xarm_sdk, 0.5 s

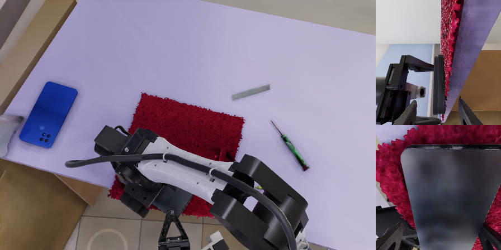R 202 70 17, -3 -2 -100, 81 -59 -1, 92. L 144 33 11, 100 7 0, 0 0 -100, 50. Camera -6 2 946, 36 -1 -93, -2 -100 0
right.set_servo_cartesian([202.1, 70.5, 17.2, -179.2, 2.3, 54.2])
right.set_gripper_position(848)
left.set_servo_cartesian([143.7, 33.2, 10.7, -90.0, 0.2, -86.2])
left.set_gripper_position(468)

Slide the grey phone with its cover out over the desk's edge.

right.set_servo_cartesian([188.7, 76.0, 16.1, -179.4, 2.7, 53.4])
right.set_gripper_position(847)
left.set_servo_cartesian([143.1, 33.5, 9.9, -90.0, 0.2, -86.2])
left.set_gripper_position(462)
